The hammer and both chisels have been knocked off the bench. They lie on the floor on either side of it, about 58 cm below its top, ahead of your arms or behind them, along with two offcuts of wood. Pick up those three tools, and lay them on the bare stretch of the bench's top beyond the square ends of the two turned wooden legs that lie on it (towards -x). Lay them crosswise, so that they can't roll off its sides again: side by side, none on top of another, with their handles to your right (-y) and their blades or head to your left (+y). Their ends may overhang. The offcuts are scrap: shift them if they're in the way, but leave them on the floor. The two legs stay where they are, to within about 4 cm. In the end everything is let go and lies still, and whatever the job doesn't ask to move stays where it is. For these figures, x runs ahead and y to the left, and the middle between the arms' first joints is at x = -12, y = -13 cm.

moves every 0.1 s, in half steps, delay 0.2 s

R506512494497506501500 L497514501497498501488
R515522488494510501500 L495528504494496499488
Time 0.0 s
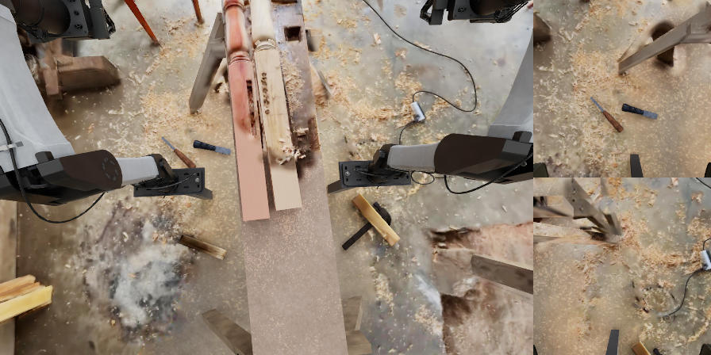C582 R592613352498589546600501504092 L415613343496588547600501507092

R528542477492520502500 L489554507489492498494
R538550469492528502500 L485570509488490497500
R543554461492532502500 L481584507485488498500
R544554459493534503500 L478586505482486498500
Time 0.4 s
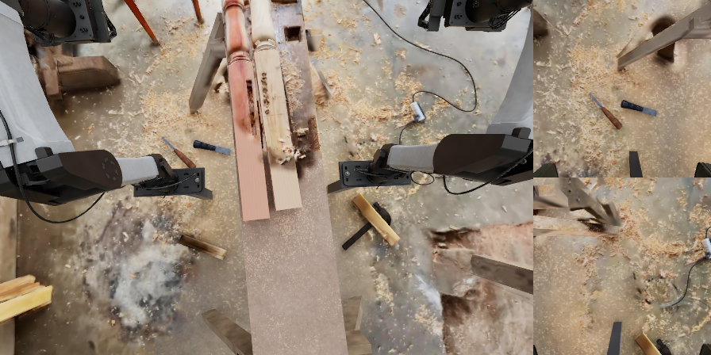C582 R595621349499592540600503497092 L415621344497590543600500508081

R544556459493534503500 L476586504482484498500
R541558460493534503500 L474586505482484498500
R541558460492534502500 L475588503485484498500
R540560459492534502500 L475588503485484498500
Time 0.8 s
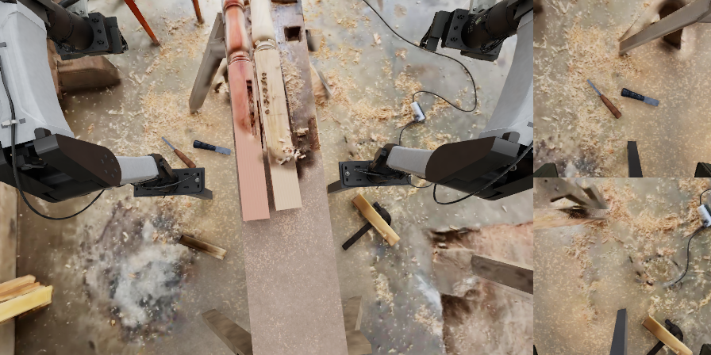C582 R602632342504594533598504479092 L412635345496594534599499513081

R540560459493534503500 L477588500485484498500
R540560459493534503500 L477588500485484498500
R540558459494534501500 L478588498485484498500
R540560459494534501500 L477588495485484498500
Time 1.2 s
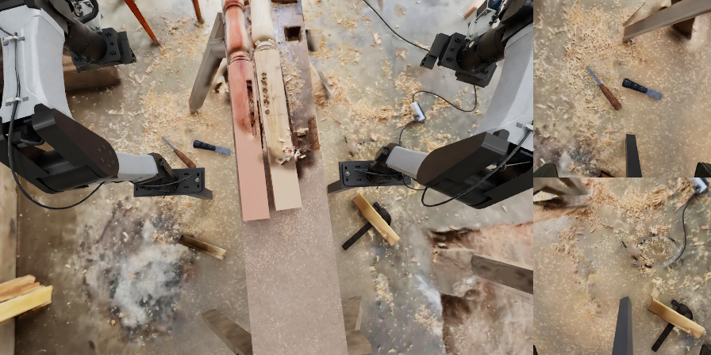C582 R609643335507596526592504461092 L409650346496596527598499519081

R538560458493534503500 L477590495485484498500
R536560457493532503500 L478590494485484498500
R536560457493532503500 L479590492485484498500
R535562456493532503500 L480590490483484497500
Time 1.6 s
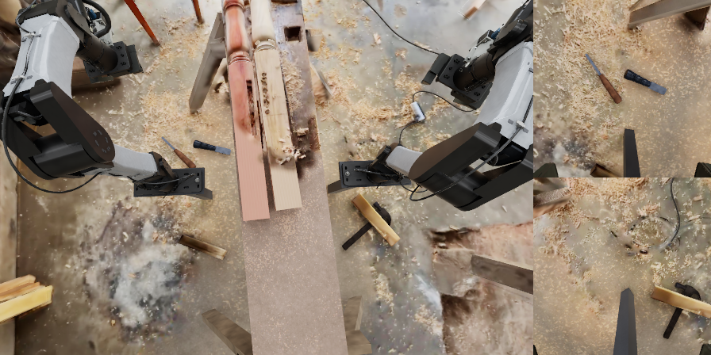C582 R614653330508598520585504447092 L407662347496598520597499524081

R535562456495532504500 L479588489486484496500
R535566456494532506500 L479590489486484496500
R533568455491532506500 L480590487486484496500
R530568452491532506500 L482590487486484496500
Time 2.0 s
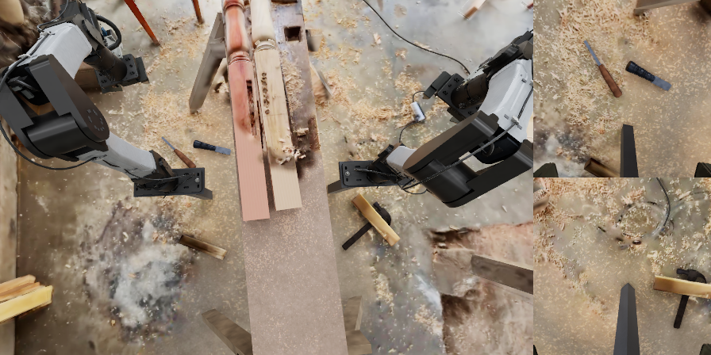C582 R621665322509599515572504431092 L404679346497599512595499531081

R528568451493532507500 L483588485488484497500
R529568450494532506500 L483588482488484497500
R525568448493532507500 L484588481488484497500
R523568448493530507500 L484590481486484496500
